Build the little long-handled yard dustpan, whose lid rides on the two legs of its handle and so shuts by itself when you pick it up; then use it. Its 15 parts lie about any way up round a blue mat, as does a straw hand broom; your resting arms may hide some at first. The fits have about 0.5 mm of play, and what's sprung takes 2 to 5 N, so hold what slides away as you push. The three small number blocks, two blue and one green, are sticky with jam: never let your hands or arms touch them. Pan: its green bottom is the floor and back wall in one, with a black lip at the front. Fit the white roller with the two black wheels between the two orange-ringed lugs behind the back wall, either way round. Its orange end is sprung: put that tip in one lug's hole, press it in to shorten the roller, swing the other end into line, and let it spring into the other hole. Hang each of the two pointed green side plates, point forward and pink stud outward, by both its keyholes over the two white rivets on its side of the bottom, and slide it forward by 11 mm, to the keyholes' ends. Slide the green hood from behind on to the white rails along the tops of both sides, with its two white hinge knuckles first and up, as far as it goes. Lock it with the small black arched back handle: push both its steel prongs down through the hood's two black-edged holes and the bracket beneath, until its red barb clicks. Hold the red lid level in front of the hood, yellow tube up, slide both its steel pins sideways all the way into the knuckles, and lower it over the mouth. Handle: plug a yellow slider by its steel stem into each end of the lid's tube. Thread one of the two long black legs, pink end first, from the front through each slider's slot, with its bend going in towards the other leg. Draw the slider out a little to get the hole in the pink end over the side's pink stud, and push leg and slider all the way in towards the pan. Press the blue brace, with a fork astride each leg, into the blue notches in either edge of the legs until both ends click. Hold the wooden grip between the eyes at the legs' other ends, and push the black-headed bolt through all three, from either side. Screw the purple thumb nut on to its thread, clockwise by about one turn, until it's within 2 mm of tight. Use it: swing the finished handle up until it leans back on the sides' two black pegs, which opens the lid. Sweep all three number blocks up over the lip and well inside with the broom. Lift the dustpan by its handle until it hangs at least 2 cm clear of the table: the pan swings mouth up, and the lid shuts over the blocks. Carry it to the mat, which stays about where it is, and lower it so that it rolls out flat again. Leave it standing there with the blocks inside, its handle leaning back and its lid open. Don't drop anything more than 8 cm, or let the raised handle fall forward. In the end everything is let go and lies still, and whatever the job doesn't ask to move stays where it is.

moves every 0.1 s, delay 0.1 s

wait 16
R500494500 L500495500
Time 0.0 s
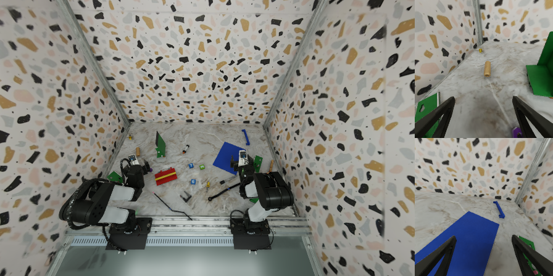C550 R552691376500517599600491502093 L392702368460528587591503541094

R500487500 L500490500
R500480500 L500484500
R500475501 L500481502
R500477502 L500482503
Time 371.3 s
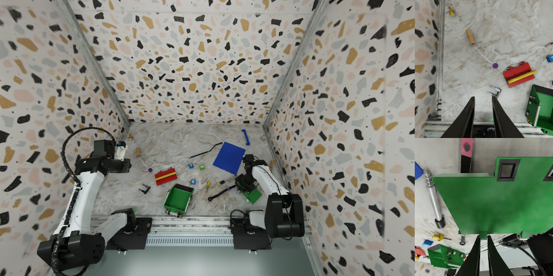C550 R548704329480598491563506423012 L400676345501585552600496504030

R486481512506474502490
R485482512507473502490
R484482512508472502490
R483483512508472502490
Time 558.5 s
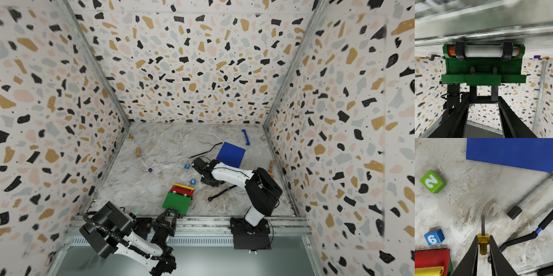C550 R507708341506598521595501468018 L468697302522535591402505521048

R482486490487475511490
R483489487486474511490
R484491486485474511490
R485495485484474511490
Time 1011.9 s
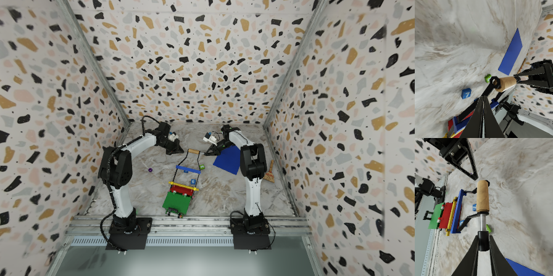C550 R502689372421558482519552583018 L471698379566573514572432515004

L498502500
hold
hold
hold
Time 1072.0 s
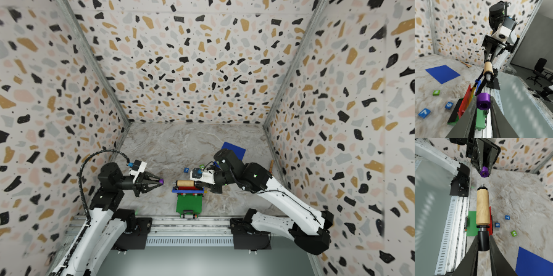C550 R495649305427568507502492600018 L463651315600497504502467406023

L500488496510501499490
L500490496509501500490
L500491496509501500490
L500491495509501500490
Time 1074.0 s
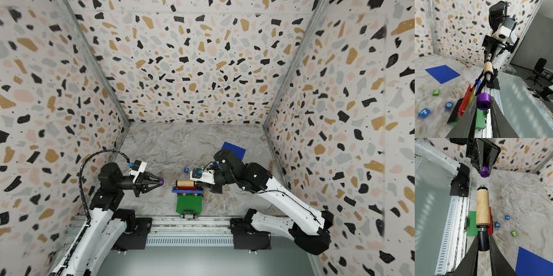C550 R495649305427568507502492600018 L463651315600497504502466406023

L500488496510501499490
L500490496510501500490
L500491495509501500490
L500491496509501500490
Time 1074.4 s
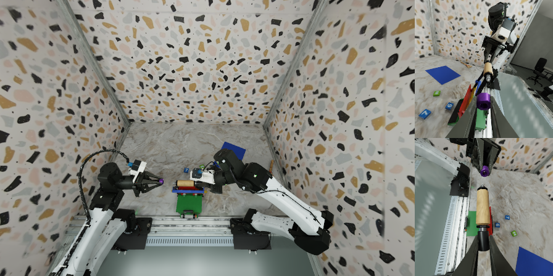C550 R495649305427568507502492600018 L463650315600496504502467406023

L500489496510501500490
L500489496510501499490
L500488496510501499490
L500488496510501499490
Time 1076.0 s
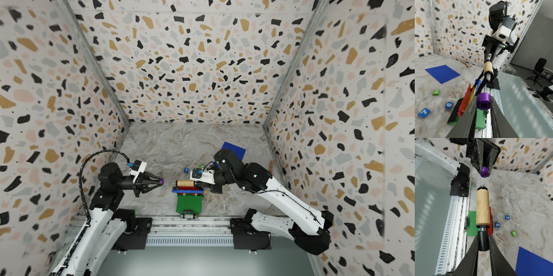C550 R495649305427568507502492600018 L463651315600497504502466406023

L500488496510501499490
L500490496510501500490
L500490496510501500490
L500490496509501500490
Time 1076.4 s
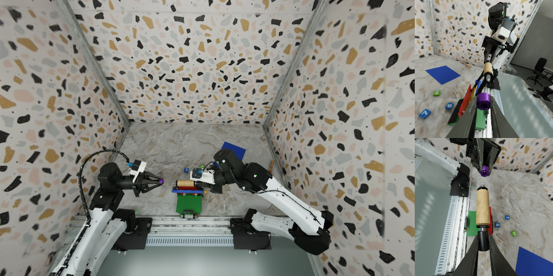C550 R495649305427568507502492600018 L463650315600496504502467406023

L500489496510501499490
L500488496510501499490
L500488496510501499490
L500490496509501500490
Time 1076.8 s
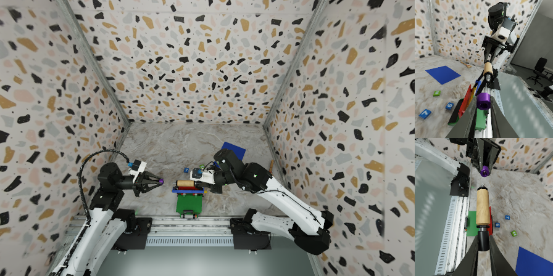C550 R495649305427568507502492600018 L463650316600496504502467405023

L500491496509501500490
L500491495509501500490
L500489496510501500490
L500489496510501499490
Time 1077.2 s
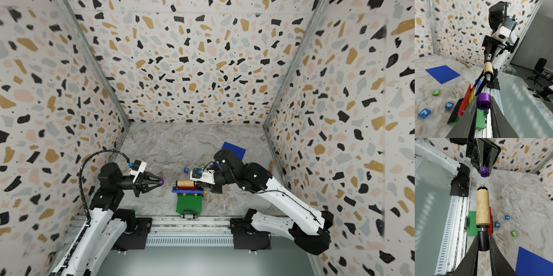C550 R495649305427568507502492600018 L463651315600497504502467406023

L500488496510501499490
L500488496510501499490
L500490496510501500490
L500491496509501500490
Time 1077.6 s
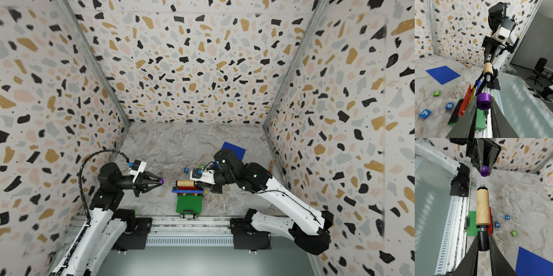C550 R495649305427568507502492600018 L463650316600496504502467406023

L500491496509501500490
L500489496510501500490
L500489496510501499490
L500488496510501499490
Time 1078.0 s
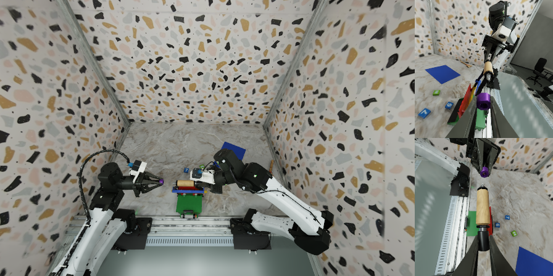C550 R495649305427568507502492600018 L463651315600497504502467406023

L500488496510501499490
L500490496509501500490
L500491495509501500490
L500490496509501500490
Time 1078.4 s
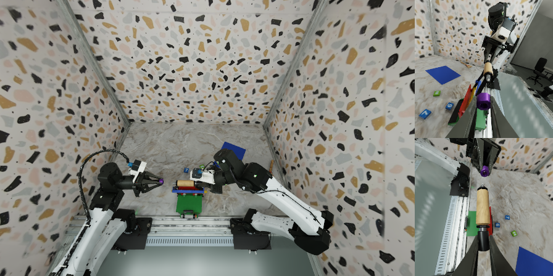C550 R495649305427568507502492600018 L463650316600496504502467405023

L500489496510501499490
L500488496510501499490
L500488496510501499490
L500490496510501500490
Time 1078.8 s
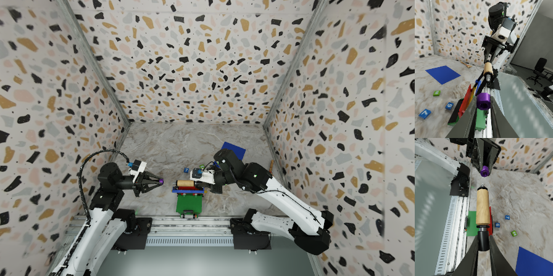C550 R495649305427568507502492600018 L463650316600496504502467406023

L500491495509501500490
L500491495509501500490
L500489496510501500490
L500489496510501499490
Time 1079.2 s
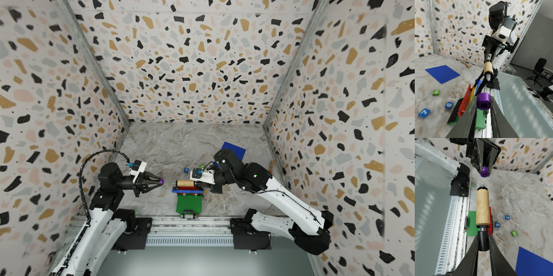C550 R495649305427568507502492600018 L463651315600497504502466406023

L500488496510501499490
L500488496510501499490
L500490496510501500490
L500490496510501500490
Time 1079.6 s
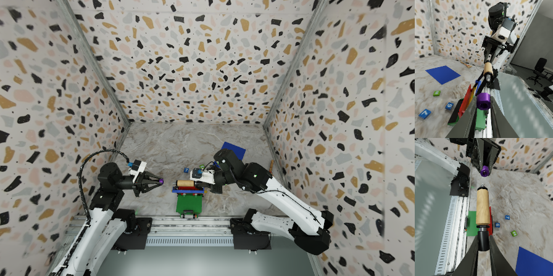C550 R495649305427568507502492600018 L463650316600496504502467406023

L505491495509501500490
L510489495510501500490
L514489496510501500490
L514488499510499499490
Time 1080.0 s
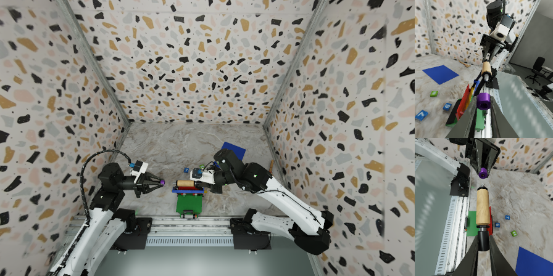C550 R495649305427568507502492600018 L465651314600497501500467406023

L509488502510497499490
L508489504509496499490
L507490504508496499490
L509489502508497498490
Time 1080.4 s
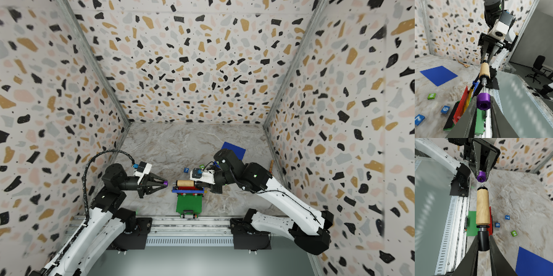C550 R495649305427568507502492600018 L469651313600498501500468405023

L506489503509497498490
L505488503509497498490
L503489503509498498490
L504488502509499497490
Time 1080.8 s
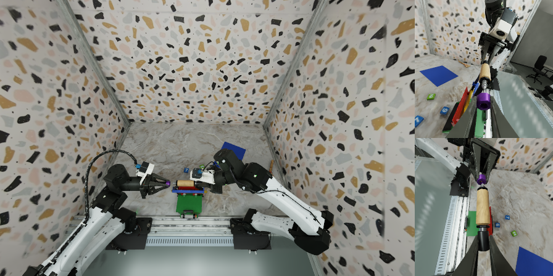C550 R495649305427568507502492600018 L471651313600499502501468405023

L504488501509499497490
L504487500509499497490
L503488500509499497490
L502488501509499497490
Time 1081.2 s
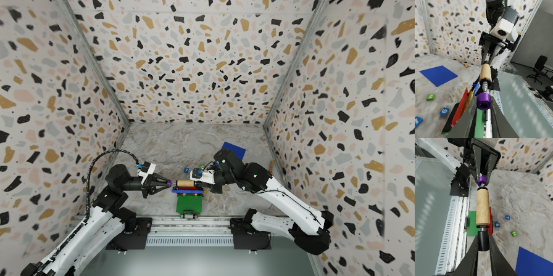C550 R495649305427568507502492600018 L472651314600499502501468405023

L501488501509499497490
L501488500509499497490
L501488499509500497490
L501488499509500497490
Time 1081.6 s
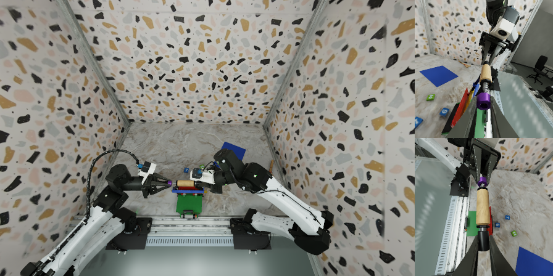C550 R495649305427568507502492600018 L472651314600499502502468405023

L500488499509500497490
L500488499509500497490
L500488499509500497490
L500488499509500497490
L500488500509499497490
L500489500508499498490
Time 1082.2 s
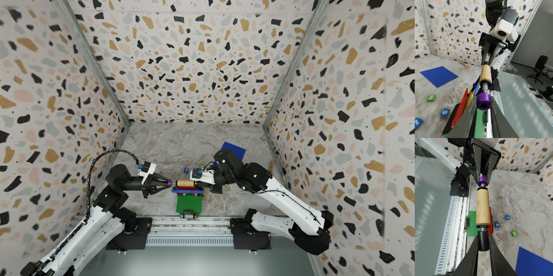C550 R495649305427568507502492600018 L472650314600498502501469405023

L500490499507500498490
L500490499507500498490
L500490498507500498490
L500490499507500498490
L500490499507500498490
L500490498507500498490
L500490498507500498490
L500490499507500498490
L500490498507500498490
L500490498507500498490
L500490498507500498490
L500490498507500498490
L500490498507500498490
L500490499506500498490
L500491499506500498490
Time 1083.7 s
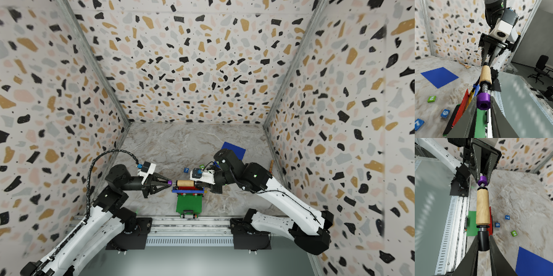C550 R495649305427568507502492600018 L472650314600498502502470405023

L500492499505500498490
L500494499504500499490
L499495499503500499490
L499495499
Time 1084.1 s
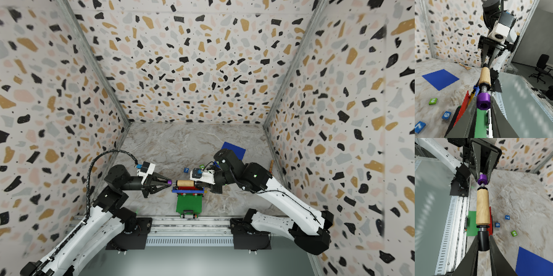C550 R495649305427568507502492600018 L472649314600497502501473404023

L499496499
L499496499
L500496499
L500496499
L500496500
L499496500
L499496500
L499496500
L499496500
L502498501489500498490
L505499502477499497490
L505500502465499497490
L505502503457500498490
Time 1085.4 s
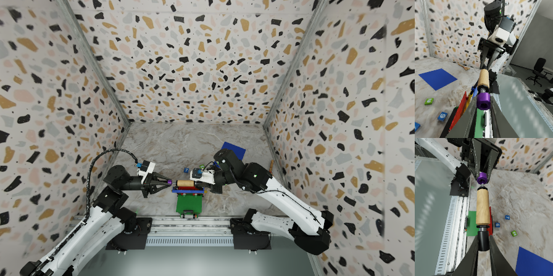C550 R495649305427568507502492600018 L473647313600495502500464407023

L504504504452499498490
L504504503451500498490
R498500501 L504504503450500498490
R497500501 L504504502450500498490
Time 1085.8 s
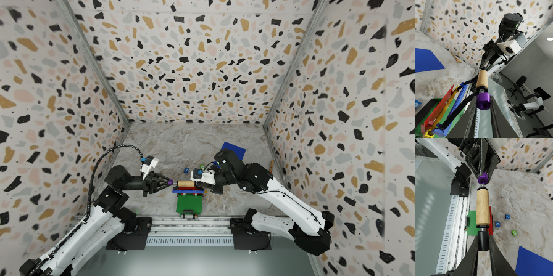C550 R496649305427568507502492600018 L474648312600495504500429429023

R497500502 L505504502450500498490
R497499502 L505504501450500498490
R497499503 L505504501451500498490
R496498503 L504504501451501498490
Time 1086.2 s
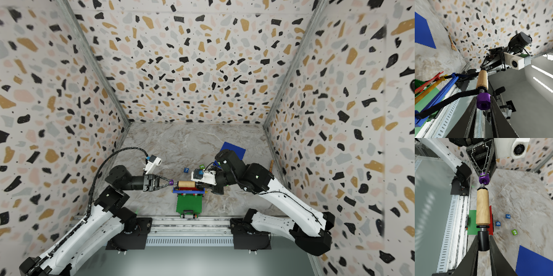C550 R497649304428569507502492600018 L474649311600497507499405469023

R495498504 L504503501451501498490
R495498504 L504503500451501497490
R494498504 L504502500464501498490
R494498504 L504502499477501498490
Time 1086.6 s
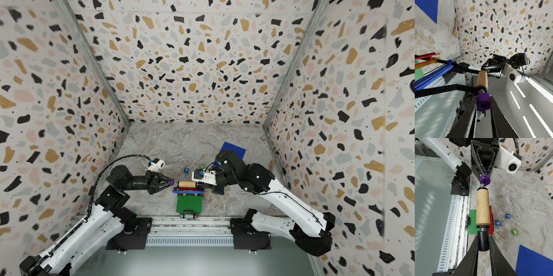C550 R497649304428569507502493600018 L475649311600499509498401513023

R494498504 L503501498488502499490
R494498504 L503501498494502499490
R494498504 L503501498497502499490
R494498504 L503501498
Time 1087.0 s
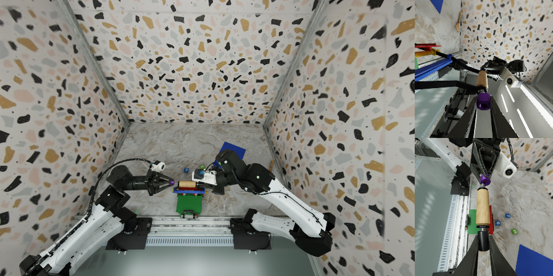C550 R497649304428569507502493600018 L475649310600500509497404526023

R494498504 L503501498
R494498504 L503501498
R494498504 L503501498
R494498504 L503501498
R494498504 L503501498
R494498504 L503501498
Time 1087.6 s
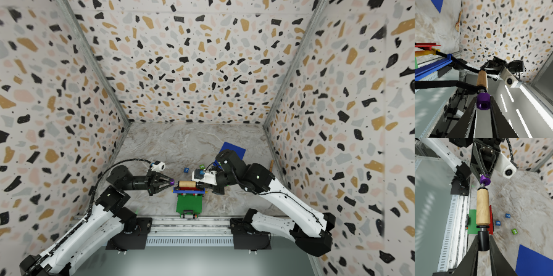C550 R497649304428569507502493600018 L475649310600500509497404527023

R493498504 L502501498
R493498505 L502501498
R493498505 L502501498
R493498505 L501502495518501501490
R493498505 L501504490537501502490
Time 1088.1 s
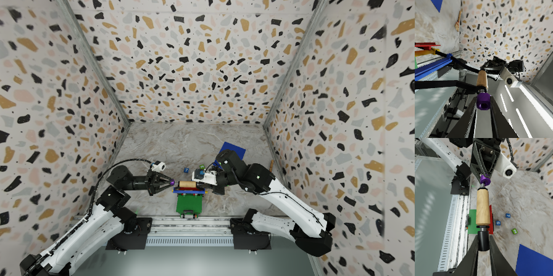C550 R497649304428569507502493600018 L475649310600499509497403526023

R493498505 L501504490552501503490
R493498505 L501504492558501504490
R493498506 L501504496561501505490
R493498505 L502505496563501505490
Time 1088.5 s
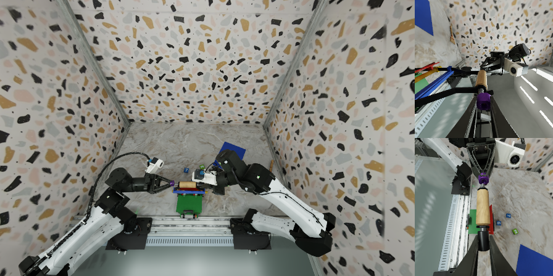C550 R498649304428569506502493600018 L475649310600496509498402480023

R493498505 L502505497564501505490
R493498505 L503505497564501505490
R493498504 L503505497565501505490
R493498504 L503505497565501505490
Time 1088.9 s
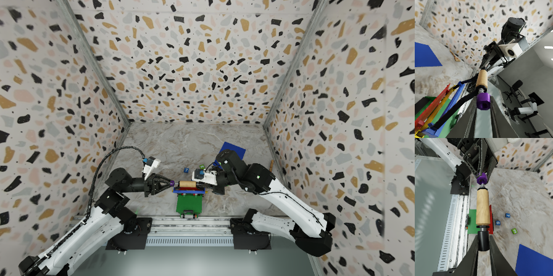C550 R498649304428569507503492600018 L475648312600494506500432427023

R493499503 L503505497534501504490
R493499503 L503505497503501502490
R492499502 L503504497478502500490
R492499501 L503505497464502500490
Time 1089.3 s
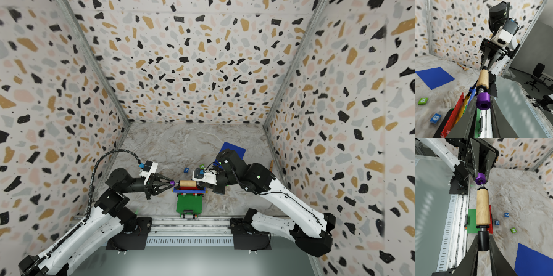C550 R498649305428569508504492600018 L476648313600494505502459409023

R492499501 L504505497457503499490
R492499501 L505505497453503499490
R492499501 L505506496451503499490
R492499501 L505506496450504499490
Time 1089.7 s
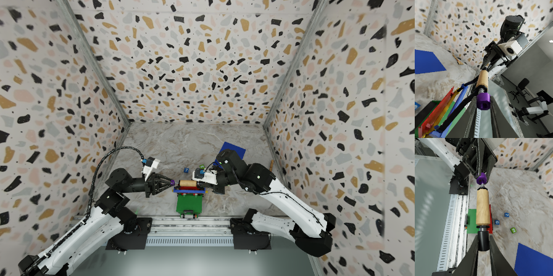C550 R498649305428569508504492600018 L476648313599494508502434425023

R491499502 L505506496449504499490
R491499502 L506507496449504499490
R491499502501498502490 L506507495449505498490
R490499502501498502490 L506507495449505498490
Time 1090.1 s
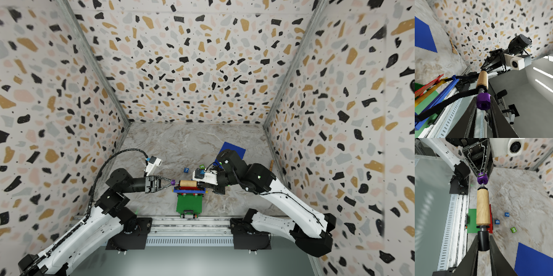C550 R498649304428569508504492600018 L476649312599495512499406466023

R490499503501498503490 L506507495450505498490
R490499503501498503490 L507507495450505498490
R489499503501498503490 L506507494463505499490
R489499503501498503490 L506507493476505500490
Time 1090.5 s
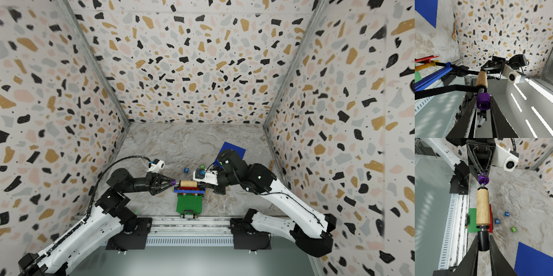C550 R499649304429570508504492600018 L477649311599497513496401510023

R488499503501498503490 L505506493487505500490
R488499503501498503490 L505506493492505501490
R488499503501498503490 L505506493494505501490
R488499503501498503490 L505506493496505501490
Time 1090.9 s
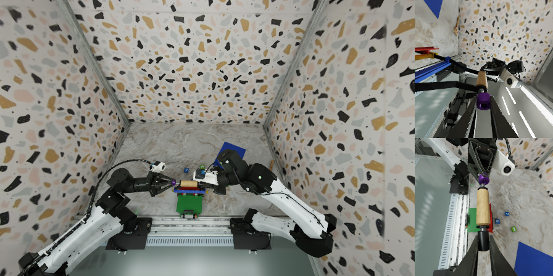C550 R499649304429570508504492600018 L477649311599498514495403523023

R488499503501498503490 L505506493496505501490
R488499503501498503490 L505506493497505501490
R488499503501498503490 L505506493497506501490
R488499503501498503490 L505506493497506501490
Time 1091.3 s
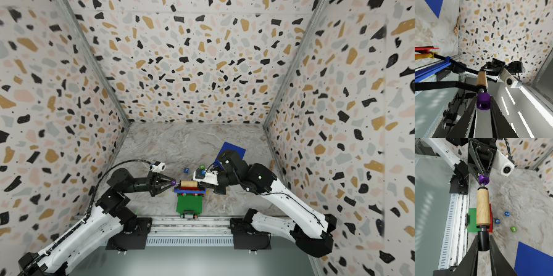C550 R499649304429570508504492600018 L477649311599498514495403524023

R488499503501498503490 L505506492497506501490
R488499503501498503490 L505506492497506501490
R488499503501498503490 L505506492497506501490
R488499503501498503490 L503506492515507503490
R488499503501498503490 L500505493533508504490
R488499503501498503490 L501505492549507505490
R488499503501498503490 L502504492556507506490
R489499502501498503490 L503505493560505506490
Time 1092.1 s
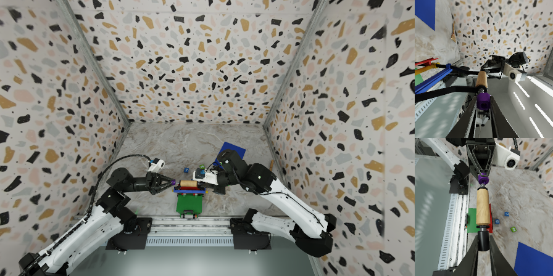C550 R499649305429570508504492600018 L476649311599496512497400494023

R489499502501498503490 L503505493562505506490
R489499502501498503490 L503505494563504506490
R489499502501498503490 L504505495564504506490
R489499502501498503490 L504504495565503506490
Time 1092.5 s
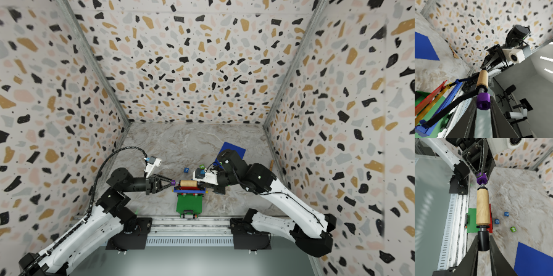C550 R498649305429570509504492600018 L476649312599494508500422438023

R489499501500497503490 L504504495565503506490
R489499501500497503490 L504504495533503504490
R489499500500497503490 L505504496502504502490
R489499500500497503490 L505503496477504501490
